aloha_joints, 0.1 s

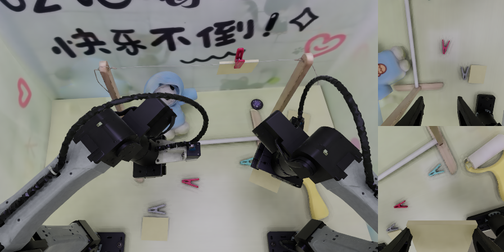R joints 40 72 76 -85 7 64, 176 -186 212, 20 1 -98, -40 -91 -9, 75. L joints -46 84 91 -82 8 42, 182 87 239, 8 -27 -96, -100 -3 -7, 44. Camera -11 21 872, 41 0 -91, 0 -100 0
[-0.806, 1.465, 1.583, -1.439, 0.131, 0.729, 0.47, 0.706, 1.252, 1.326, -1.488, 0.125, 1.118, 0.80]

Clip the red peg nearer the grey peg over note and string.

[-0.948, 1.723, 1.638, -1.438, -0.005, 0.643, 0.46, 0.545, 1.227, 1.374, -1.511, 0.213, 0.944, 0.75]
